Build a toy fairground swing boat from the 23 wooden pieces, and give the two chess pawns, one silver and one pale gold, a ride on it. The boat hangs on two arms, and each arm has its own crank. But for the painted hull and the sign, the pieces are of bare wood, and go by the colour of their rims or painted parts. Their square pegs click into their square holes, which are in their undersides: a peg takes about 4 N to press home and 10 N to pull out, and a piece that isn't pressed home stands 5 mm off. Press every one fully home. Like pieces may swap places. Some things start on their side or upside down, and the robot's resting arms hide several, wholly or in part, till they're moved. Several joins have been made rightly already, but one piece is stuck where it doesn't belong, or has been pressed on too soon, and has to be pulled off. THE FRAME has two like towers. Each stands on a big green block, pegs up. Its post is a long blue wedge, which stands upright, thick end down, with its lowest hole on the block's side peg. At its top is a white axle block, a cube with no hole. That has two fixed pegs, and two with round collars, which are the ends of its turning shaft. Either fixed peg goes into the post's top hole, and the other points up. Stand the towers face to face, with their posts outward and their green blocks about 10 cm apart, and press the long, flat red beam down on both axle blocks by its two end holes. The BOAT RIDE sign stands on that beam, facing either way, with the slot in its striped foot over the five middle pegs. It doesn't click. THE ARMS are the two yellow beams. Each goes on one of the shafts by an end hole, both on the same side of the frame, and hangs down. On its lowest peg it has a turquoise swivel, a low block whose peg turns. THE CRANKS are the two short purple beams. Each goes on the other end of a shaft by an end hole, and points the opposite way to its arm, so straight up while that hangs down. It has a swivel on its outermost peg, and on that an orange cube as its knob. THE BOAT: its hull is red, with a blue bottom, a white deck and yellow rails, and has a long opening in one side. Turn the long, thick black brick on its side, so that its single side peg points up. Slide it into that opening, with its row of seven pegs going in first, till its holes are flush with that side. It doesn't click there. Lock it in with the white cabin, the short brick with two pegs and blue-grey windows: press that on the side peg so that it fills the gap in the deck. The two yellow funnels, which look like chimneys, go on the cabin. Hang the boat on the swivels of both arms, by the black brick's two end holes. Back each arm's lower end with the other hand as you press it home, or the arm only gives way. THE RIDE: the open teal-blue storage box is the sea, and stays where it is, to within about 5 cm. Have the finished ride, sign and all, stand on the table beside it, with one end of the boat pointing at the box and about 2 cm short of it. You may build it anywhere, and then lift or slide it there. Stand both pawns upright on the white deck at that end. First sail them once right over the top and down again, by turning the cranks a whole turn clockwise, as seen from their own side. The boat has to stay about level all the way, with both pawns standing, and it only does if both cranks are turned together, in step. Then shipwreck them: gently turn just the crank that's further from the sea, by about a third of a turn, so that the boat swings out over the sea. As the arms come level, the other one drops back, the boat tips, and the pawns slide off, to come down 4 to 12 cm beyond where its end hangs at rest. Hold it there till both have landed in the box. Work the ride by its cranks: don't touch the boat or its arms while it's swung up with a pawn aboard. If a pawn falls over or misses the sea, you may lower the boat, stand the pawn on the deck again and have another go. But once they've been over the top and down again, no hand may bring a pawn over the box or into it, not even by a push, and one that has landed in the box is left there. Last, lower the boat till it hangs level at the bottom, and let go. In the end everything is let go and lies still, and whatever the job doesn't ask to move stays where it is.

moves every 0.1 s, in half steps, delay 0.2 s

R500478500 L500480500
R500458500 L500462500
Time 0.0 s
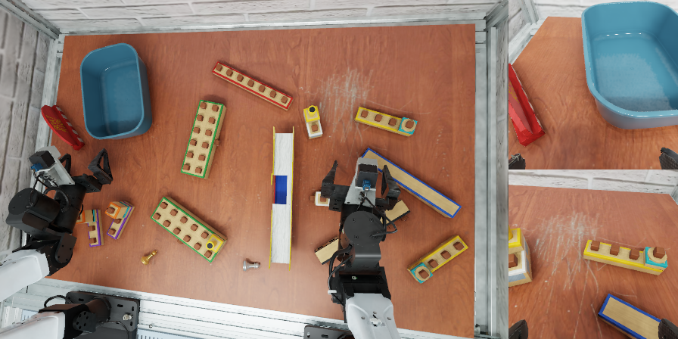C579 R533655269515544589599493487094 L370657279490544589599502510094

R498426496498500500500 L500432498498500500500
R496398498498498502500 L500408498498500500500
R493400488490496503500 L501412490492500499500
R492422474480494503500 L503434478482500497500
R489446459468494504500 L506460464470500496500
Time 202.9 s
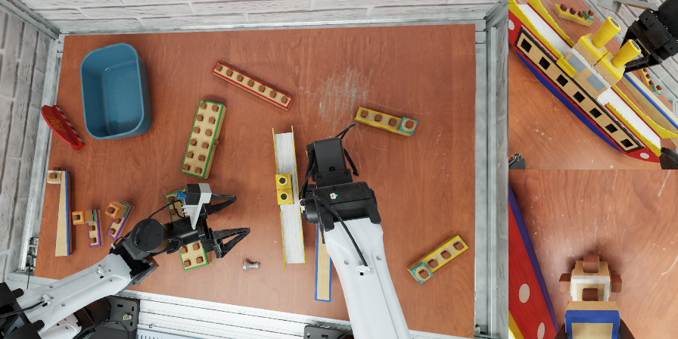C579 R515661250499600501600501496031 L470655243590530531543438434094

R500512494
R500512494
R498512494
R498512494
R500512494
R500510496
R500510496
R498510496
R498510496
R498510496
R500510496
R500510496
R500508496
R500508498
R500508498
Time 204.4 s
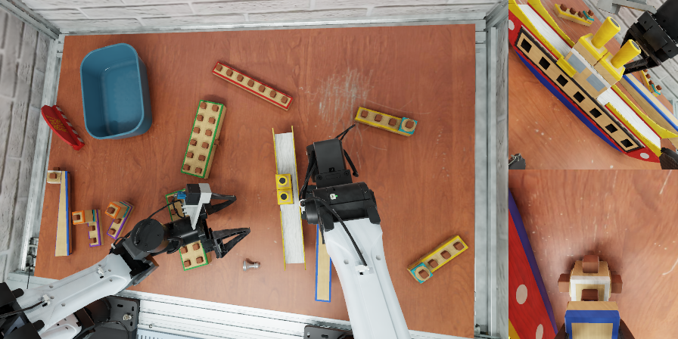C579 R515661250499600501600501496031 L470655243590530531543438434094

R498508500
R496508502
R496508502500500500490
R496508502
R496508502
R498508500
R500508500
R500508500
R498508500
R498508498
R498508500
R498508500
R498508498
R500508500
R498508500
R498508500
R498508500
R500508500
R500508500
R498508498
R500508498
R498508498
R500508498
R500508498
R500508498
R500508498
R500508498
R500508498
R500506498
R500504498
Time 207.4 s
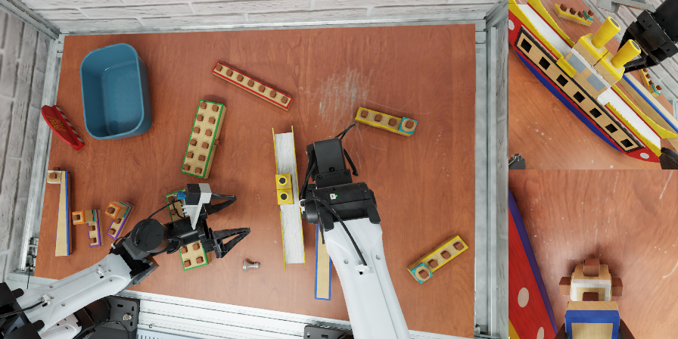C579 R515661250499600502600501496031 L470655243590530531543438434094

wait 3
R498502498
R498502498
R498502496
R496504496498498498490
R496506496
R496506498
R498508498498498500490
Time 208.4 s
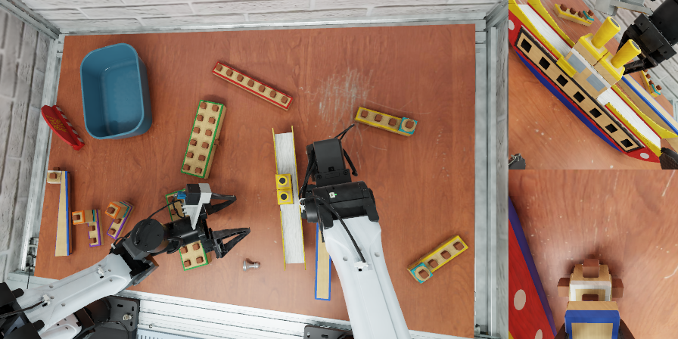C579 R515663250499600501600501495031 L470655243590530531543438434094

R498508498496500500490
R498510498
R498508498
R498506500
R498504500498500498490
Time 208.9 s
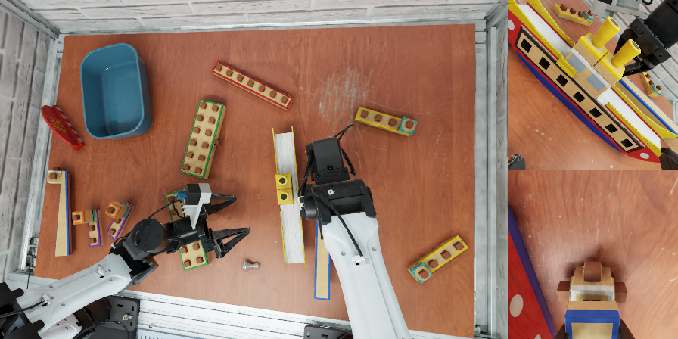C579 R515664250499600499600501496031 L470655243590530531543438434094

R498506500
R498508500
R498506500
R498504500
R498504500
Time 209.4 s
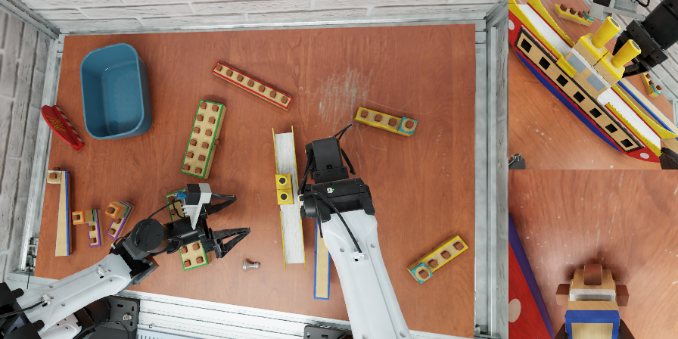C579 R515665250499600498600501495031 L470655243590530531543438434094

R498504498
R498506498
R498506498
R498504498
R498506498
R498504498
R498504498
R498504498
R498504498
R498506498
R498504498
R498504500
hold
R498504500
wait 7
R502506494
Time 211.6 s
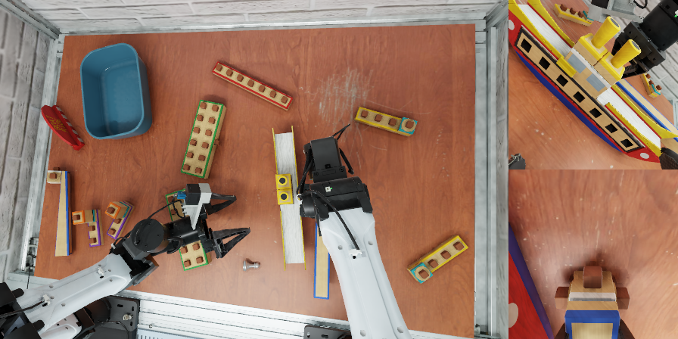C579 R515666250500600498600500495031 L470655243590530531543438434094

R503516488498500500490
R505524480494500498490
R506530472490500499490
R506536466488500499490
R508540463486500497490
R506540466484500497490
R506540466482500495490
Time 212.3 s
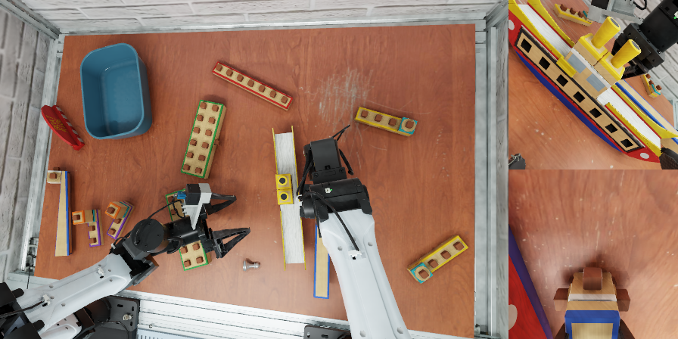C579 R515666250500600499600500495031 L470655243590530531543438434094

R506540466482500497490
R508540465482500501490
R508540465484500503490
R508540463486500503490
R506534468488502501490
R504528474490500499490
R503520482492500501490
R503512488496500500490
R502506494498500500490
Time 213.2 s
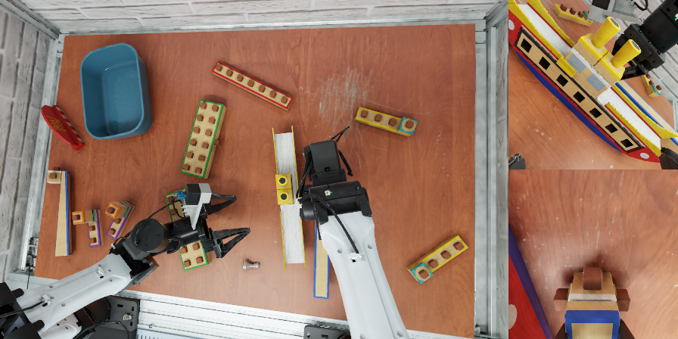C579 R515666250500600500600500495031 L470655243590530531543438434094

R502500498500500502490
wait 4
R502500500504500500490
R502500500506500500490
R500500500512500501490
R500500500518500501490
R500498502520500501490
R500498504520500499490
R500498506518500499490
R501498508518500499490
R501498508514500501490
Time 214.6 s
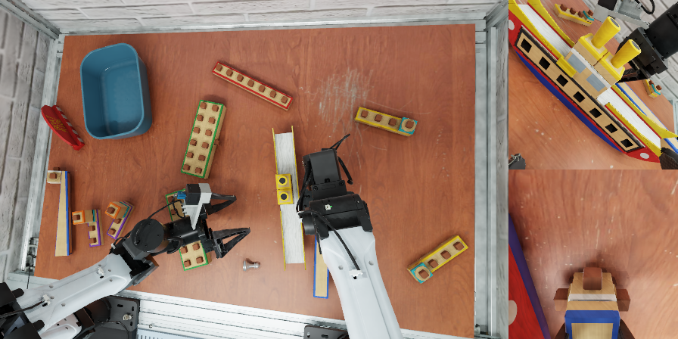C579 R515666249501600507600500496031 L470655243590530531543438434094

R499498510514500501490
R499498510512500501490
R499498510512502501490
R499498510512502501490
R499498510512500501490
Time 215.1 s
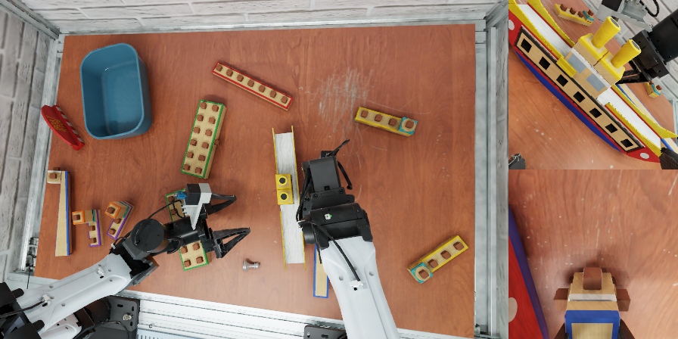C579 R515666249501599511600499496031 L470655243590530531543438434094

R499498510510500501490
R499498512510500501490
R499498512510500501490
R499498512510500501490
R499498512510500501490
R499498512510500501490
R499498512510500501490
R499498512510500501490
R499498512510500501490
R499498512510500501490
R500500506504500502526
R500500500500500500526
R500500500500500500523
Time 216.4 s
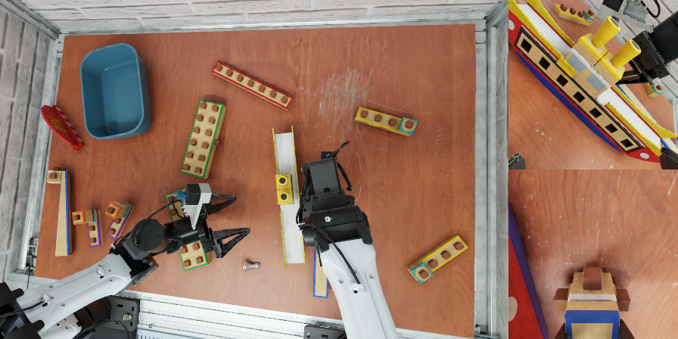C579 R515666249501599512600499496032 L470655243590530531543438434094

hold
R500492502
R502492502
R502492502
R502492502
R502492502
R502492502
R500492502
R502492502
R502492502
R502492502
R502492502
R500492502
R500492502
R500492502
R500492502
R500492502
R500492504
R500496502
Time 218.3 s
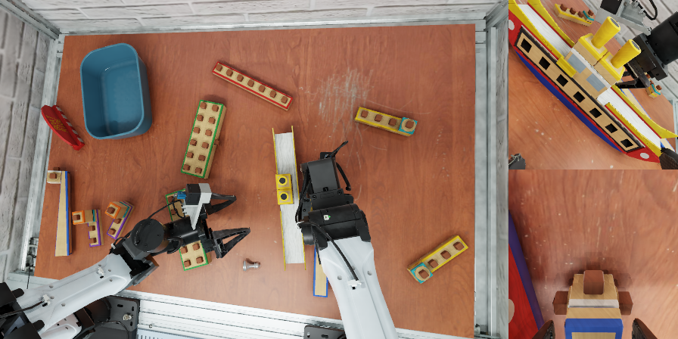C579 R514667248501599511600499496056 L470655243590530531543438434094

hold
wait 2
R500488500 L494490504498498504500
R500474498 L491480509499494508500
R501448492 L479466519497490518500
R499426488 L472450530500486524500
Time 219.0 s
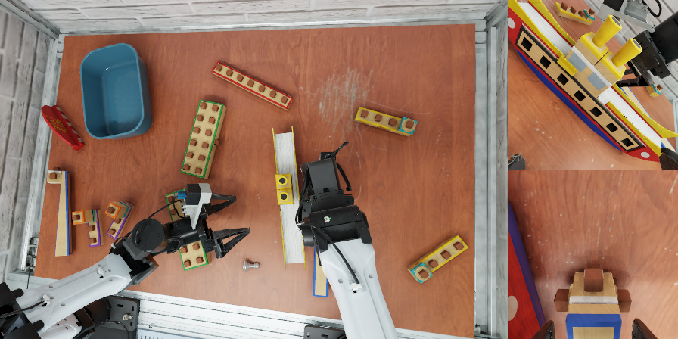C579 R514666248501599512600499496056 L470655243590531531544438435094

R500428464 L464458538498484530500
R500442438 L457478541496480534500
R499466426 L454506533490482537500
R500484412492500499500 L452518527488482539500
R500494406492500497500 L450514529490482539500
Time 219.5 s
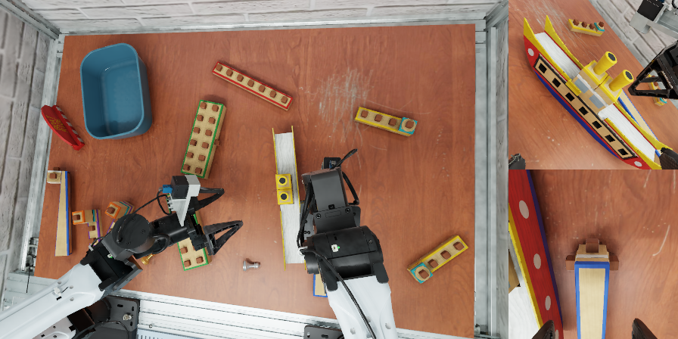C579 R514653243500599516600501496056 L466645248583540537555444438094

R500492406492500497500 L450502533492482537500
R500490406494500496500 L448498535494480536500
R504492406496502496500 L448500535494480538500
R506498405494502494500 L446506532494482538500
R506504403494504494500 L444510532494482538500
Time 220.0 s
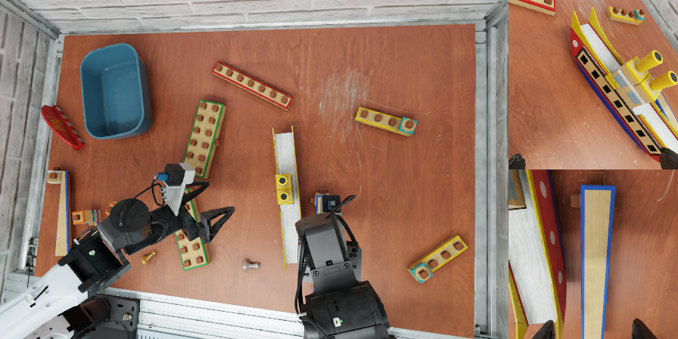C579 R513648227499599516600502497056 L460646253569559542571453448094

R508510405494504494500 L442516534494480538500
R510516405493504492500 L444520532494480538500
R512530409495506492500 L438534538493478543500
R513542419497506492500 L432548540491476549500
R514540445495508492500 L440544532492480539500
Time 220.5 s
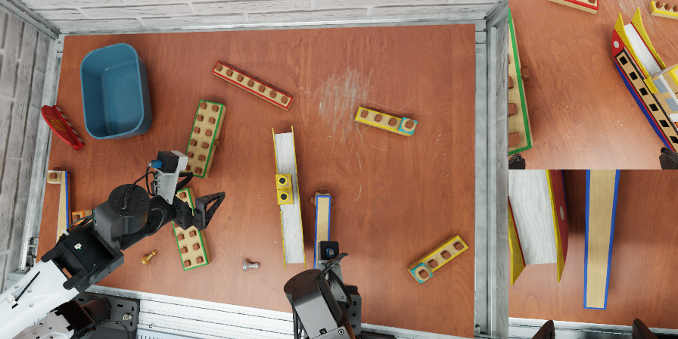C579 R512648208497599517600503499056 L453646259552571547584467456094

R512544471497510492500 L442544528492482537500
R508544493500510494500 L446540526494484534500
R504542500502506494500 L458532525496486528500
R501532512504504498500 L461530523496486526500
R495522522508502497500 L463528518495488522500
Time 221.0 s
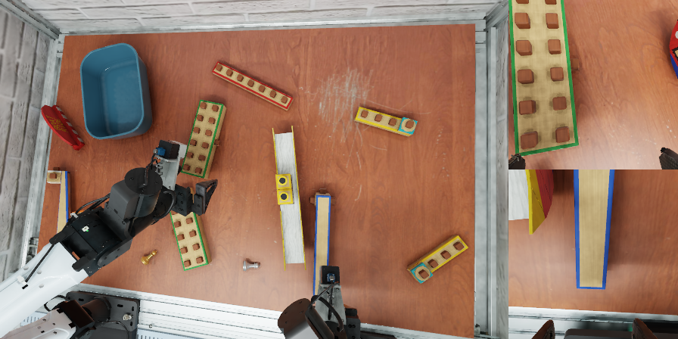C579 R513655198499599514600501497056 L445654265531582548593484467094

R495520522506500498500 L467524518497490520500
R497518520 L469524516497490518500
R501518518 L473520514499492516500
R501516516 L477518514499492514500
R503514514 L481514511499494512500
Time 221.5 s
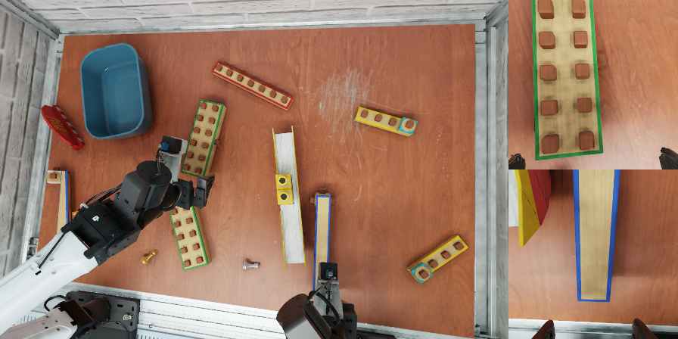C579 R512659199498599516600502496056 L441659267521585548596493471094

R503512514 L481512511499494510500
R503512512 L481514511499494510500
R503512512 L481512511499494510500
R505512510 L483512511499494510500
R505512510 L485510511499496508500
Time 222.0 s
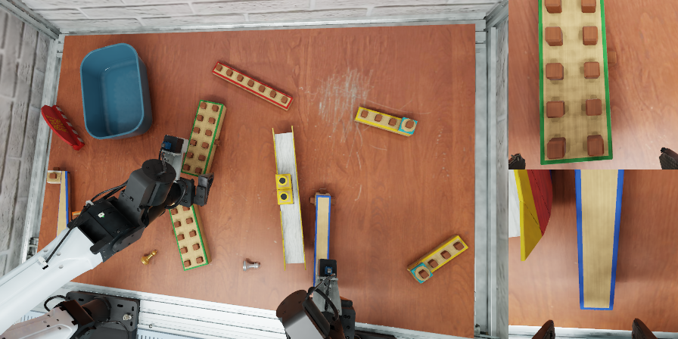C579 R512659200498599517600503495056 L440661268518586548596496473094

R507510508 L485506509499496508500
R506510506 L485506509499496508500
R506510506 L486504507500496506500
R506510506 L486504507500496506500
R504510506 L486504507498496506500
R504508506 L486504507498496506500
R506508506 L486504507498496506500
R506508506 L486504507498496506500
R506508506 L486506505498496506500
R506508506 L488504505500498506500
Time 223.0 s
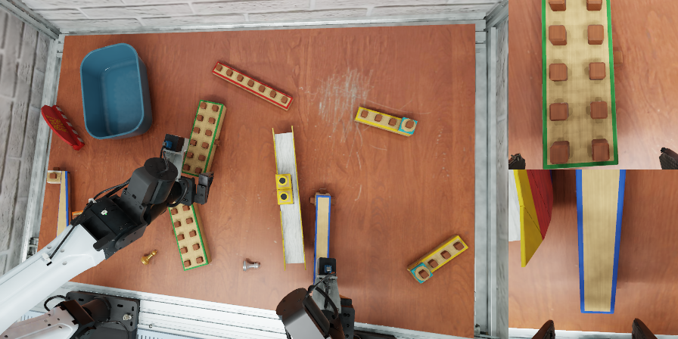C579 R512660201498599517600503495056 L439662269515587548596497474094

R506508506 L492504501
R506508506 L494504500
R506508506 L494502498
R504508506 L496504498
R504508504 L494504498
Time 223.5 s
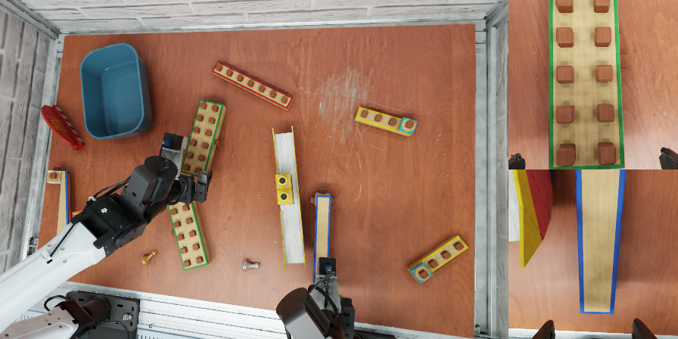C579 R512660201498599517600503495056 L438662269514587548597499475094

R504506504 L496504498
R504506504 L496504498
R504506504 L496504498
R504506504 L496504498
R504506504 L496504498
R504506504 L496504498
R504506504 L496504498
R504504504 L496504498
R502502504 L498502498
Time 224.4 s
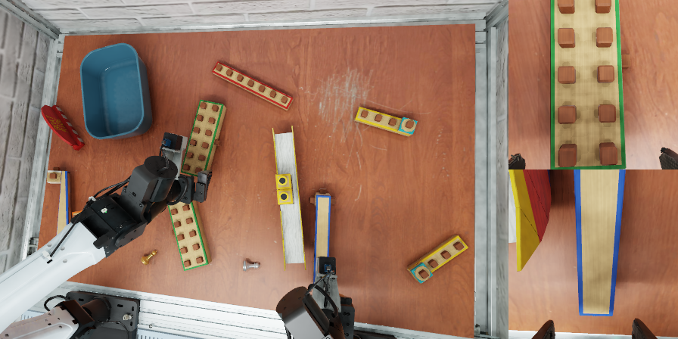C579 R512661201499599517600502496056 L438662269513587548597499475094

hold
hold
hold
hold
R502510502500502500511 L498510504
R504518506500502500511 L499516508498498500500
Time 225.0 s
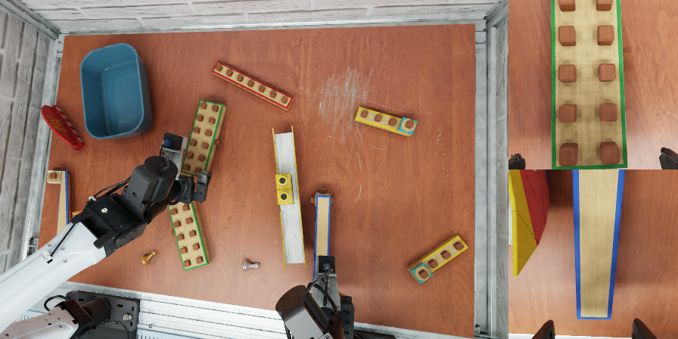C579 R512661202500599517600501497056 L438663269513587548597500475094

R505530508500502500506 L501526516
R501534510 L505528522
R497530512 L510518523504500496500
R495524512 L514510525508500493500
R493518512504498504500 L516502525508500493500
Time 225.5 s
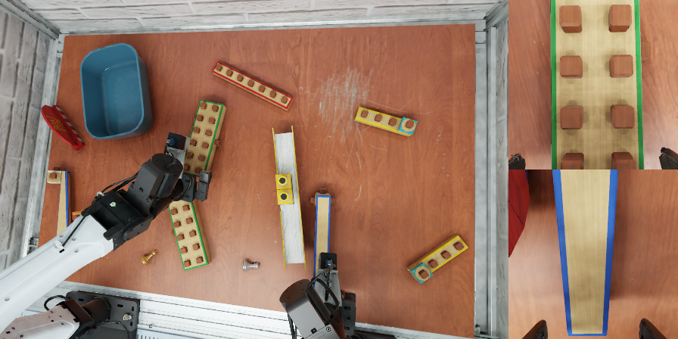C579 R514666202502599515600499495067 L436669270509589545597502476094

R495516510 L516504523508500493500
R495516508 L513504521506500494500
R495516508 L511504521506500494500
R494512506 L511500519506500494500
R494510506 L511498519504502496500
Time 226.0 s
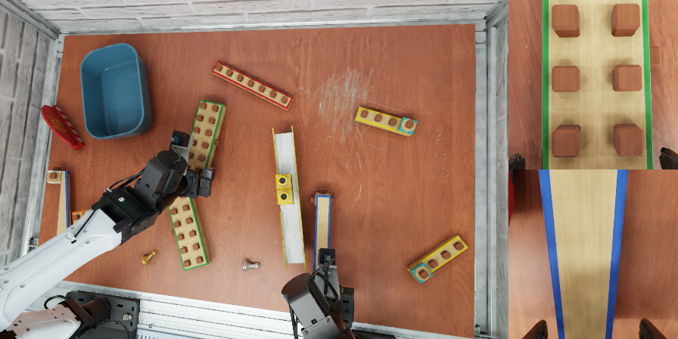C579 R514670203502599515600499496067 L437672272510588546597502476094

R494506506 L513496515504502496500
R496504504 L513494515504502494500
R498502502 L511496511504500494500
R498502500 L511496509504500494500
L510496507504500494500
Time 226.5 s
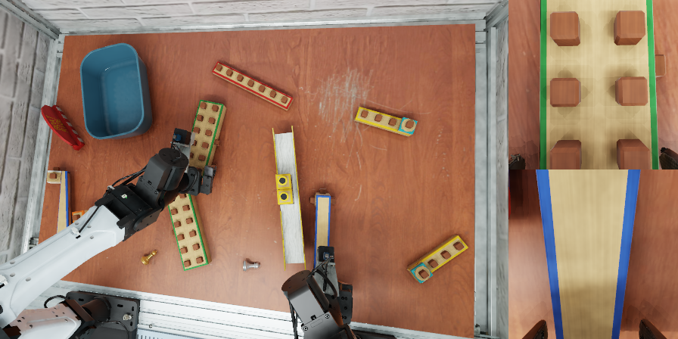C579 R513672204502599516600499496067 L437673274510588547597502476094

R498502498 L510496507
L508496507
L508496505
L508496505
R498502498 L508496505
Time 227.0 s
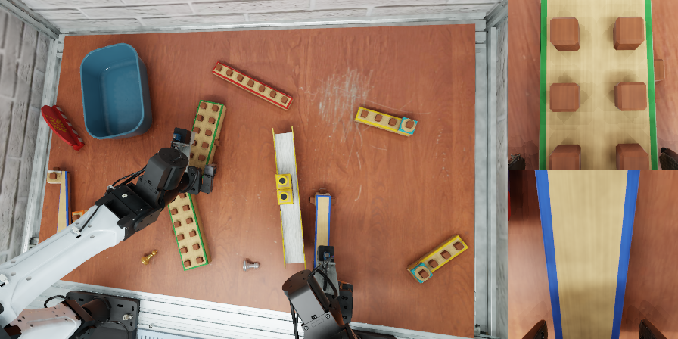C579 R514672204501599517600499496067 L437673274510587547597502476094

L508496505
L508496505
L506496504
L506498504
L504498502
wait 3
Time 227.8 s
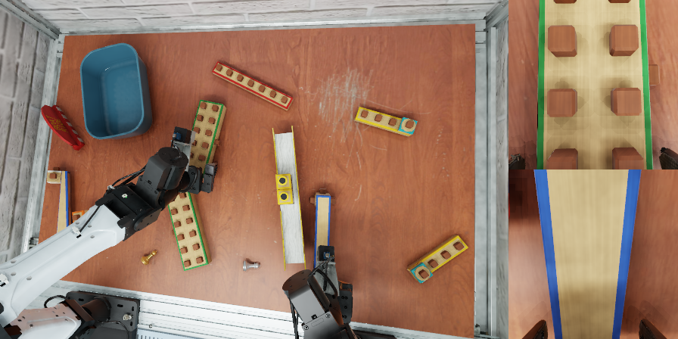C579 R513672204501599517600500496067 L438672275512587548597501476094

R498500498500500500460 L502500500500500500460
R500500498500502500460 L502500500500500500460
R500500498500502500460 L502500500500500500460
R500500500500502500469 L502500500500500500460
R500498500500502500469 L502500500500500500460
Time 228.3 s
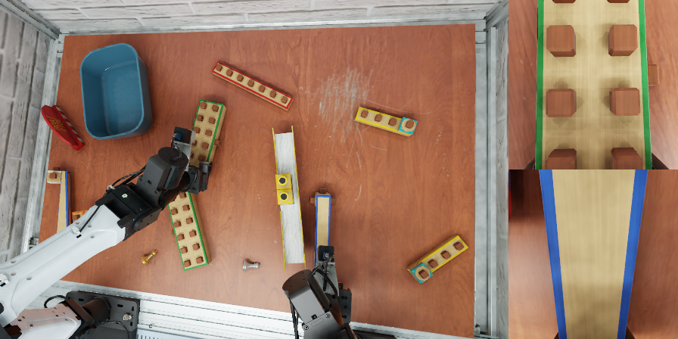C579 R513673204501599516600500496031 L438672275512587548597500476063

R500500500500502500469 L502500500500500500460
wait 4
R500484498 L500484500
R500470498 L500468500
R519438511508498499490 L500442498498512496490
R536408528516496499490 L500418498497524490490
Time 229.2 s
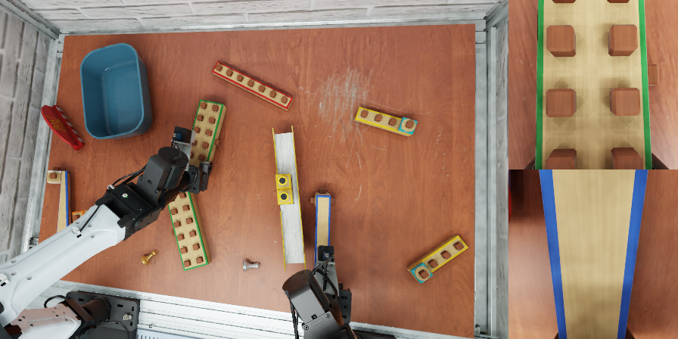C579 R513673204501599516600500496031 L438672275512587548597500476063

R535396550526492500490 L502410496499534486490
R528402558532484496490 L504406500503540482490
R517424551528478494490 L512412505507540482490
R504428556532478492490 L516416505507542480490
R494422569540480493490 L516414503507544480490
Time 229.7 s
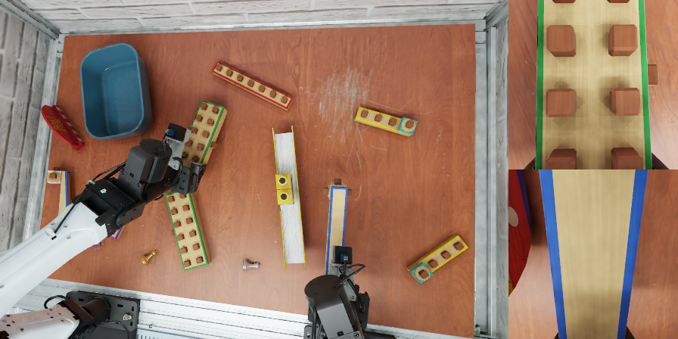C579 R518659210499596527600502495031 L437666273520590540593495464063

R488422569540484495490 L516416503507542480490
R475416580546484497490 L516410503509542477490
R463412587550484497490 L518408501508544475490
R461414585550486499490 L518412499508542475490
R454414589550488499490 L518412497508542475490
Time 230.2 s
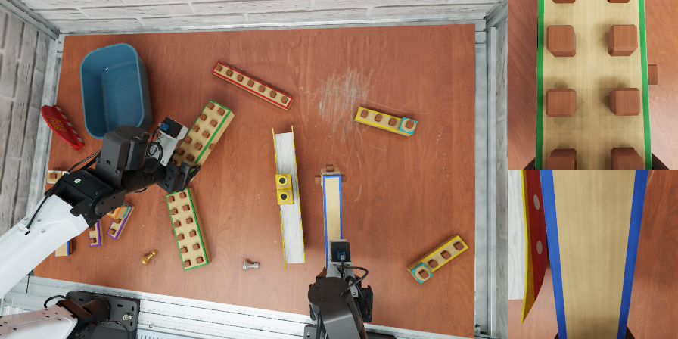C579 R518651217499592540600499505031 L436660274534589530584487447063

R448412592552490501490 L518412493508544475490
R442412590552490501490 L517414491508544475490
R436408590552494505490 L517416491506544476490
R430406591555496507490 L515420489506544476490
R424402591555496509490 L515426485502544476490
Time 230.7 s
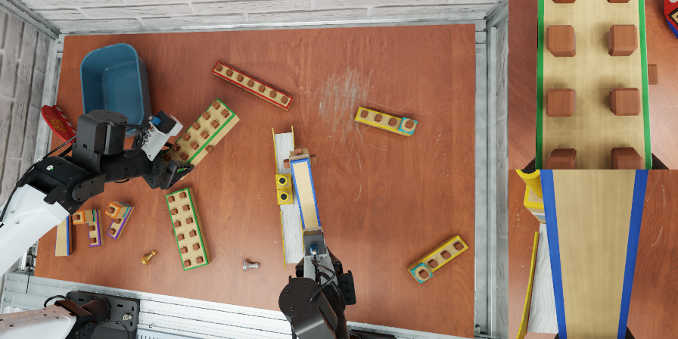C579 R509644227496583555599494516031 L437652274547586521570479431063

R418404589555496509490 L515438481500546476490
R417402585555498511490 L513446477497546478490
R413402584553498513490 L512450473495546478490
R411402582553500515490 L512450473495542478490
R407400578551498515490 L512448473496540476490
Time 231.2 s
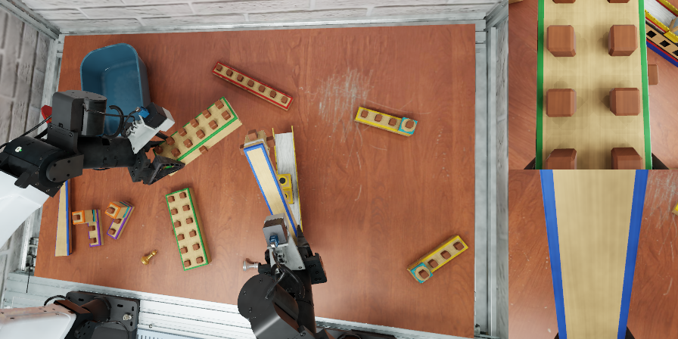C579 R497639237493573568597488523031 L437643275557582512553475419063

R405400574551498515490 L512450471494536476490
R402402570549498515490 L510454471495532478490
R402404568549498515490 L510456473495528478490
R402406564547498515490 L510458473495526478490
R402408560545500515490 L510462475495522478490
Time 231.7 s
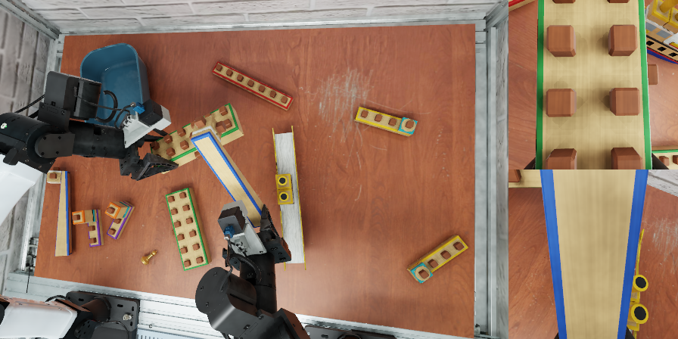C579 R480634247488560580595484526031 L437637275562578498534470411063

R407408554541500517490 L510466475495520480490
R423412547537502518490 L511470477495516482490
R434418538533502518490 L511476479495514482490
R442424534529502518490 L511480481495510482490
R444430530527502516490 L511482481495508482490
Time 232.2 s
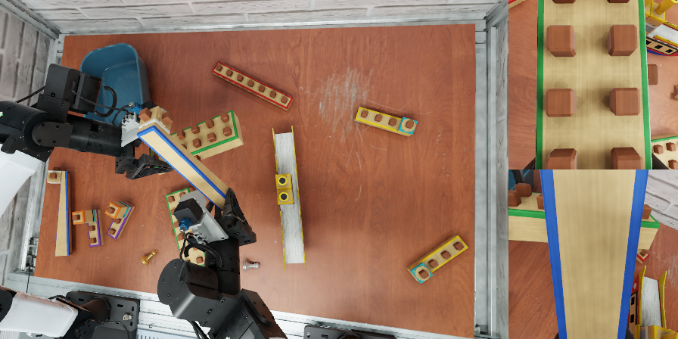C579 R465631254485548586594480528031 L437636273563577490525468409063

R457434523523502517490 L511478483495506482490
R463436522521504515490 L511480485495506482490
R467438524519504515490 L511482485495506482490
R464440526519504515490 L509482485495504484490
R467442522517504515490 L509480485495504484490
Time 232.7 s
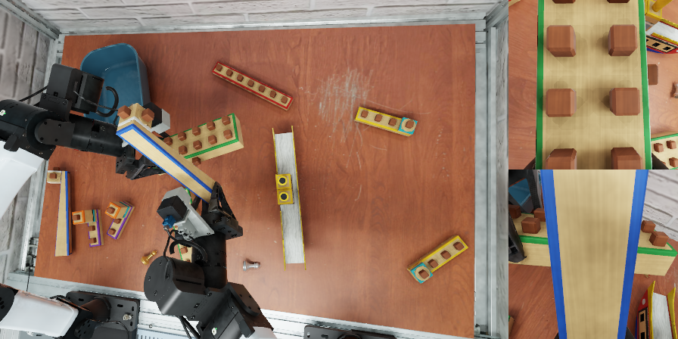C579 R459630257483544588594479528031 L437637273564576489523468408063

R471444522517502515490 L509480483495504484490
R473444522517502515490 L509482483495504484490
R475446524517502515490 L509482483495504484490
R475446524517502515490 L509482483495504484490
R477444523517502517490 L509482483495504484490
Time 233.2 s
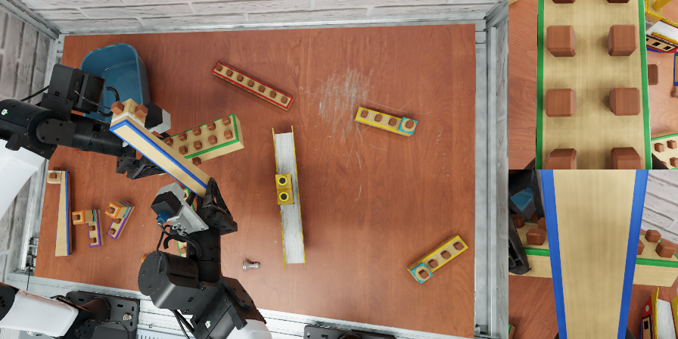C579 R457630259484543589594478528031 L437637273564576489522468408063

R479442523517504517490 L509482483495504484490
R481442521515504517490 L509482485495504484490
R481444519515502515490 L509482487497502488490
R483444519515504515490 L507482490499502490490
R483444517515502515490 L505486492500502494490
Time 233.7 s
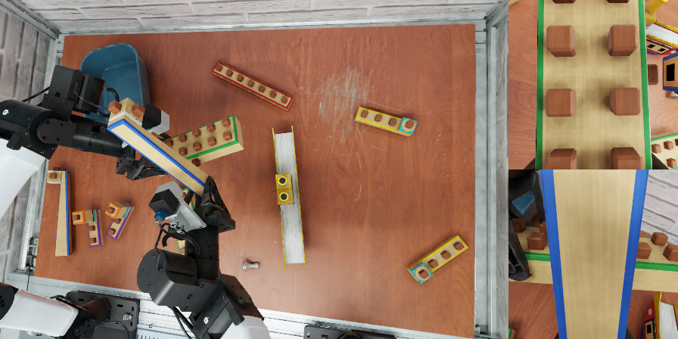C579 R456630259483542589594478528031 L438637272566574487520466408063

R483444517515502515490 L506484494500502494490
R483444519515504515490 L506482496
R483446517515504515490 L506482496
R483444517515504515490 L506482496
R485446519515504515490 L506482496
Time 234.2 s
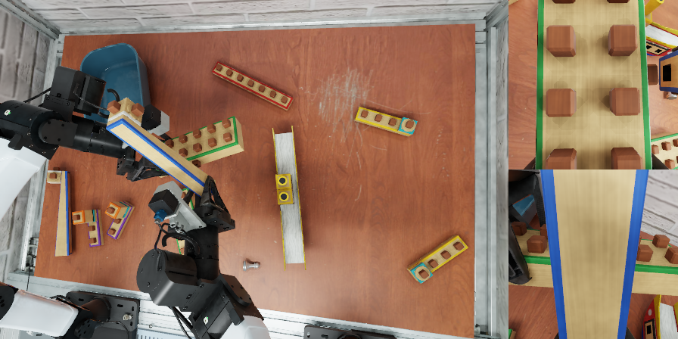C579 R456630260483542589593478528031 L438637272567573486519465408063

R485444519515504515490 L506482496
R485444519515504515490 L506482496
R485444517515504515490 L506482496
R485446517515504515490 L506482496
R485444517515504515490 L506482496
R485446519515504515490 L504484498
R485446519515504515490 L504484500
R485446519515504515490 L502486500
R485446517515504515490 L502488500
R485446517513504515490 L502488500
R487450515513504513490 L502488502
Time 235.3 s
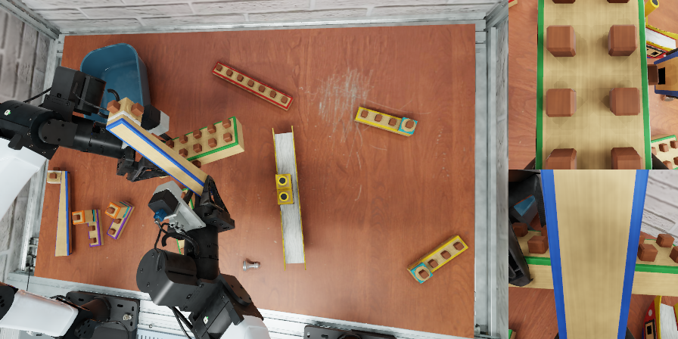C579 R455630260483541589594478528031 L438636271569571485518464409063

R491458513511504511490 L502488502
R493464512511504511490 L502488502
R493464512511504511490 L502488502
R493464510511504511490 L500488502
R495466510509504509490 L502488502
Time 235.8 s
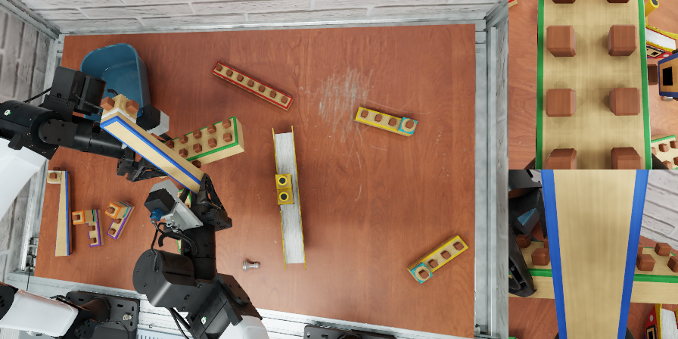C579 R455628260482540590594480527031 L438636271569571485518464409063

R495466510509504509490 L502490500
R495468510509504509490 L500492500
R495468510509504509490 L500492500
R495470512509504509490 L500488500
R495472514509504509490 L502484500
R493472514509502509490 L500488500
R491474515509502509490 L500494500
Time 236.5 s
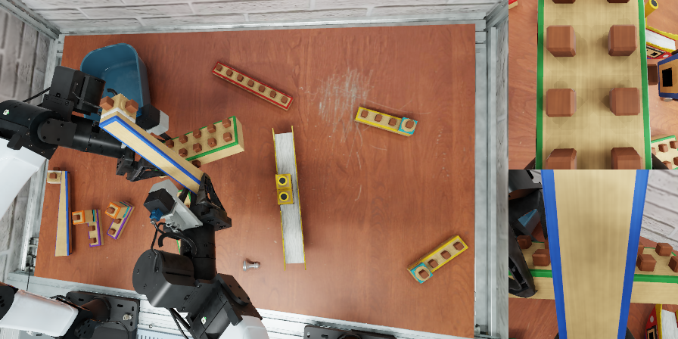C579 R454628261482539590594480527031 L438636272569571485518464409063

R491472517509502509490
R493474516509502509490
R493472516509502509490
R491470517509500509490
R489470515509500509490 L500496498
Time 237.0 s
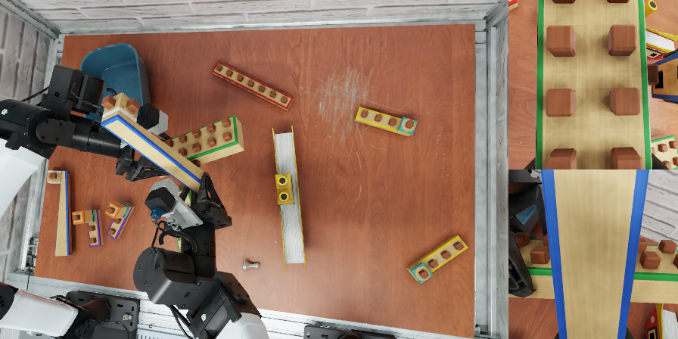C579 R454629261483539590594480527031 L438635272569571486518464409063

R489472515509500509490 L500496498
R489470513509500509490 L500496498
R489470513509500509490 L500498498
R489468513509500511490
R489468513509500511490 L500496498
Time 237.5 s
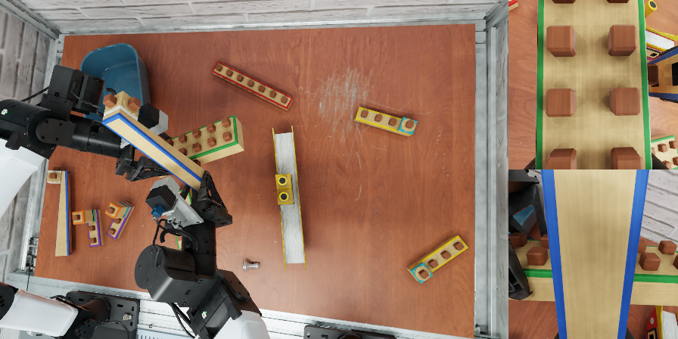C579 R455629262483539590594480527031 L438635272569571486518464409063

R489470511509500509490 L500496498
R489470511507500510490 L500496498
R489470511507500510490 L500496498
R489470511507500510490 L500496498
R489470511507500510490
R489470511507500510490
R489470511507500510490
R491474509507500510490
